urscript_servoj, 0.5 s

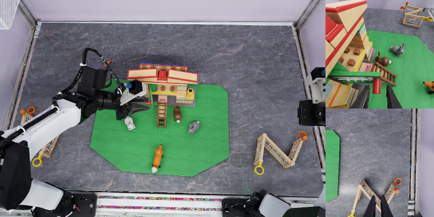R joints -28 75 73 -67 -11 -27, 268 -410 197, 41 0 -91, 1 -100 0, 9. L joints -20 93 53 -11 49 42, 312 52 128, 14 -86 -50, -99 -17 1, 25. Camera -1 -28 863, 38 3 -93, 3 -100 -2
servoj([-0.4935, 1.3089, 1.2803, -1.1675, -0.1888, -0.4760]) # right
rq_move(230) # right
servoj([-0.3546, 1.6184, 0.9336, -0.1857, 0.8498, 0.7273]) # left
rq_move(185) # left

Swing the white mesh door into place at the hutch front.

rq_move(231) # right
servoj([-0.3086, 1.4891, 0.8938, -0.3520, 0.8712, 0.7745]) # left
rq_move(183) # left
